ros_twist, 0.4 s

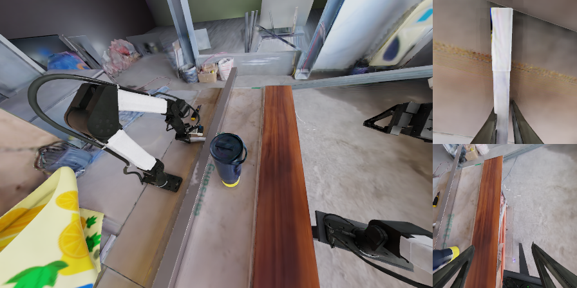R 233 -318 269, 62 22 -75, 7 -97 -22, 91. L 246 348 10, 1 -11 -99, -95 -30 3, 17. Camera -82 3 551, 51 27 -82, 29 -95 -13

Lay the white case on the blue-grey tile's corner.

right_twist: {linear: {x: 0.000, y: 0.000, z: 0.000}, angular: {x: 0.00, y: 0.00, z: 0.00}}
right_gripper: {position: 0.092}
left_twist: {linear: {x: 0.003, y: -0.001, z: 0.145}, angular: {x: 0.02, y: -0.02, z: 0.00}}
left_gripper: {position: 0.000}
